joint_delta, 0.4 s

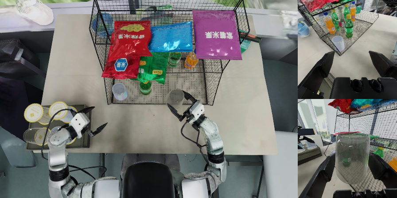R joints -13 -37 -15 -32 47 32 30, 307 -106 208, 71 71 4, 71 -71 0, 69. L joints 3 64 39 -24 -43 45 -62, 251 202 174, 57 -67 -48, -78 -63 -4, 81. Camera 136 -3 843, 26 0 -96, -3 -100 -1

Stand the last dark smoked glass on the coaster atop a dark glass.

R511538605567418397610486 L462467374491525419498501
